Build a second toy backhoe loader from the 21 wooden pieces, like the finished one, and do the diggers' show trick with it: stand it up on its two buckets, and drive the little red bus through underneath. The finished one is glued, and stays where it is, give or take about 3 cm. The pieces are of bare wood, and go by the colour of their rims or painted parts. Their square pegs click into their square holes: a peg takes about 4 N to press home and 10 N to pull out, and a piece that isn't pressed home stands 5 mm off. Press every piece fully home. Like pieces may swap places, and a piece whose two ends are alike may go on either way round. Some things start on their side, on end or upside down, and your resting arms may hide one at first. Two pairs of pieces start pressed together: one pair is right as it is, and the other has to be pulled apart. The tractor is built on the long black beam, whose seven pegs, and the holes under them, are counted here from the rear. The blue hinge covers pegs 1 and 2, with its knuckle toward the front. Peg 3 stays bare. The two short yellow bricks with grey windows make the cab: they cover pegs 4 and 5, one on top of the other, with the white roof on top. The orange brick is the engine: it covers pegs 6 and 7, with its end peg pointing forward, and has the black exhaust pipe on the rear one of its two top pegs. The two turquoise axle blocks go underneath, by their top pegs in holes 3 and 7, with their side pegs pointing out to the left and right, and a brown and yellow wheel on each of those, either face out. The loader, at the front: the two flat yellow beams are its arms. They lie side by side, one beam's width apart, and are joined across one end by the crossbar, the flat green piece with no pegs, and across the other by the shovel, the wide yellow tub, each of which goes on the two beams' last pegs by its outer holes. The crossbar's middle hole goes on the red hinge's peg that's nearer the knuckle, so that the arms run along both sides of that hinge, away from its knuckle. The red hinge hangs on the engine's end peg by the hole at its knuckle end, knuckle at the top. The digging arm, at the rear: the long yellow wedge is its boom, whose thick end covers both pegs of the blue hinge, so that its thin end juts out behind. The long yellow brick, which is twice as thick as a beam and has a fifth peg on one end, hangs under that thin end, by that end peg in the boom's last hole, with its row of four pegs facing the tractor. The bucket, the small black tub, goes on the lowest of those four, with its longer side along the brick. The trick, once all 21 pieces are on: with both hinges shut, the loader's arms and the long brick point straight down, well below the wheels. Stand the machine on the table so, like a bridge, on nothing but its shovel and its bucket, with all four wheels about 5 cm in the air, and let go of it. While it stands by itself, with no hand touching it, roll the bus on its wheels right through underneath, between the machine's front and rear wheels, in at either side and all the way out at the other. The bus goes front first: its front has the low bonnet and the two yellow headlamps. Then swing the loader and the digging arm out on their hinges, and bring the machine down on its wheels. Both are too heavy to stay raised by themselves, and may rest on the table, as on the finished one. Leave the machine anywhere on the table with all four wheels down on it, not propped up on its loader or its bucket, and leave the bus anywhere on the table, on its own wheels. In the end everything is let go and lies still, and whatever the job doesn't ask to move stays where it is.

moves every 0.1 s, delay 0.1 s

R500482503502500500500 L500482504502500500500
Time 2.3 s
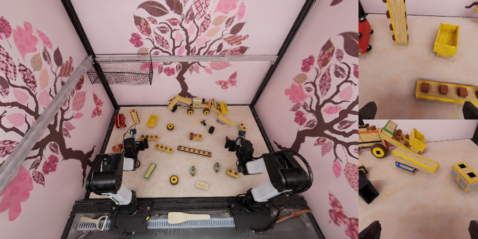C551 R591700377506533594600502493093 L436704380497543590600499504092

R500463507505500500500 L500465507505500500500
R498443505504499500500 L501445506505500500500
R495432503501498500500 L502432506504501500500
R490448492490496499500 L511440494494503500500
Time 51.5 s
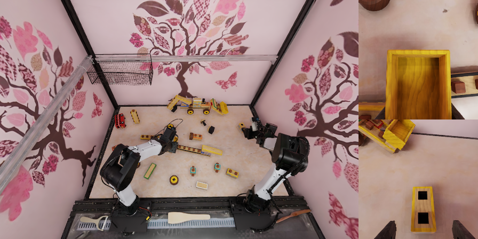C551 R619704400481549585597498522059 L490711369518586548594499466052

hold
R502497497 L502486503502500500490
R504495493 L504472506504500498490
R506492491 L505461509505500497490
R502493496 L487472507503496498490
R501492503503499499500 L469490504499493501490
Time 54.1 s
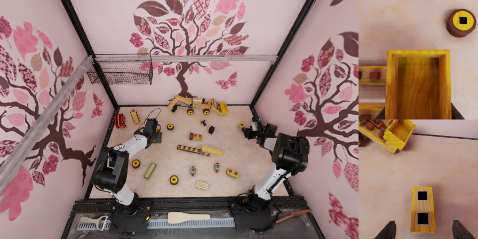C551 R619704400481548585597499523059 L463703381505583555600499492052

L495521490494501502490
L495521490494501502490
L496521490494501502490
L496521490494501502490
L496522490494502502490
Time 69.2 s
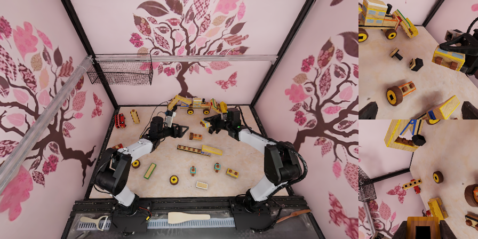C551 R540675393429544555523588459031 L511673381582528550556447437090

R481470494495502511490 L527470497512516488500
R487474496496502510490 L524471496512514490500
R488475497498502508490 L522473496511513491500
R489474498500501507490 L519477496510512492500
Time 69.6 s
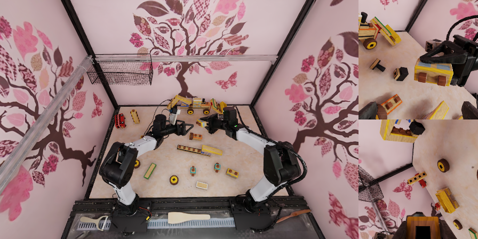C551 R535673391426544552515585450031 L518669382589518542545447428090

R491474499502501506490 L514480496509510493500
R494476500503501505490 L512484496508508495500
R496477501504501504490 L511487496506507496500
R497477501506500503490 L512488497506506496500
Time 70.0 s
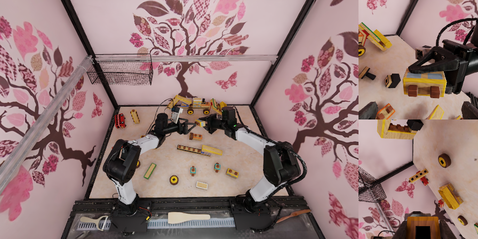C551 R534673390426544551512583446031 L521667382592514538539447424090

R497477502506500503490 L512489498505505497500
R497477502507500503490 L511491499505505497500
R497478501506500503490 L508491498505504497500
R498481501506500502490 L505491498505503497500
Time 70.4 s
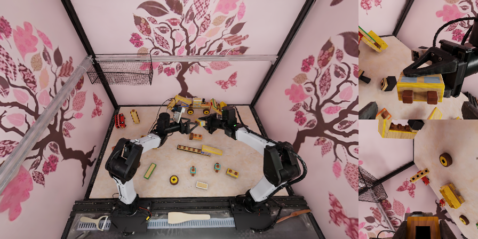C551 R533671390425542551511584447031 L524666383593512536537447423090

R499485502505500502490 L503491497505503498500
R500491502504500501490 L503491497505503498500
R500498502 L502492497505503498500
L502492497505503498500
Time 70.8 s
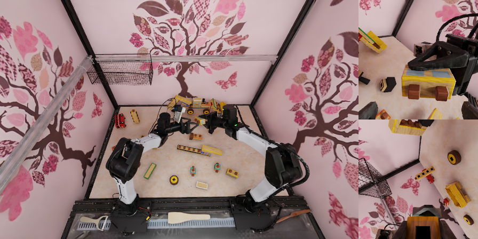C551 R533666390424539553510587451031 L524666383593512536536448423090

R501502500 L502493497504503498500
R501503500 L502495498503502499500
R501503500 L501497499
R501503500
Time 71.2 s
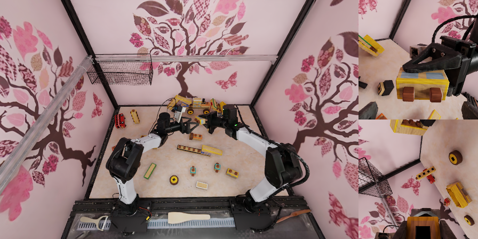C551 R533666391424538553510587451031 L525664382594509534534449421090

R501503500
R501503500
R501503500
R501503500
R500503499 L505494502502500500500
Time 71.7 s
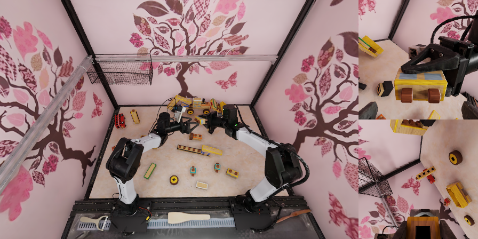C551 R533666391424538553510587451031 L525664382594509534533450420090

R500503499 L510487505504499500500
R500503499 L516489507503499500500
R501503500 L517496508
R500503500 L514506509498497501500
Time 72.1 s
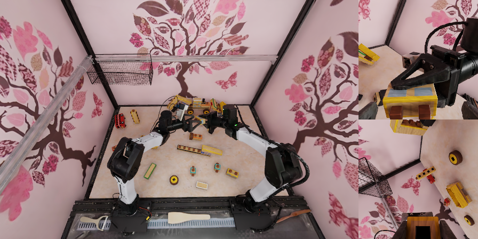C551 R533666391424538553510587451031 L530658383595505532530454416090

R500503499 L507511508497497502500
R500503499 L505509507497497502500
R501503500 L504505507498497501500
R500503500 L502506506497497501500
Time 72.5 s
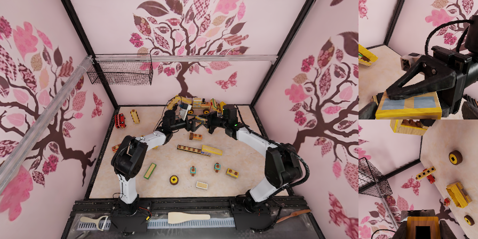C551 R533666391424538553510587451031 L533660384595506532531454417090

R500502499 L500510503496497502500
R500502499 L498512502496497502500
L498513502496497502500
L498513502496497502500
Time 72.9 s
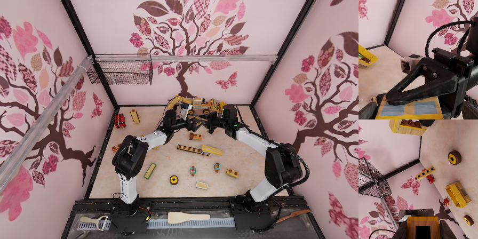C551 R533667390424539553510587451031 L533661384595506532531454417090

L498513502496497502500
L498512502496497502500
L498511502496497502500
L499511502496497502500
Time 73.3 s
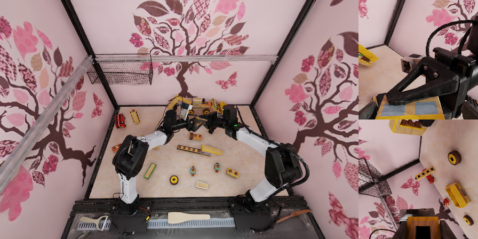C551 R533667390424539553510587451031 L534661384594506532532454417090

L499511502496498502500
L499510501496498502500
L499509501497499501500
L499507500498499501460
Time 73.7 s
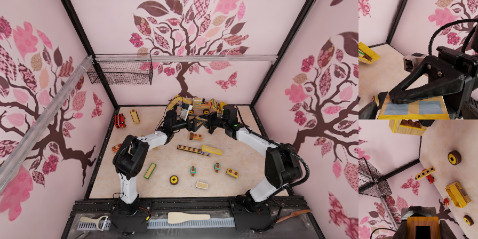C551 R533667390424539553510587451031 L534662385594508534533453418090

L499506500498499501460
L499505499498500501476
L500504497498501501487
L500503498498501500487
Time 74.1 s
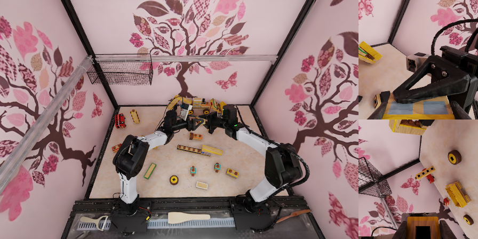C551 R533667390424539553510587451031 L533663386593508535534452419063

L500504498498501500487
L500503498
L500503498
L500503498
L500502498
R500499502 L500502498
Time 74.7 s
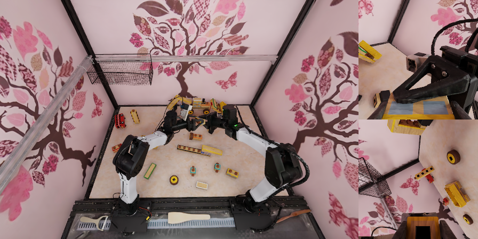C551 R533667390424539552510586450031 L533663385593508535534452420063

R500498502
R500498502
R500498502
R500498502
R500498502
R500498502
R500498502
R500498501
R500498501501500500529
R499498501501500500529
R499498501500500500520
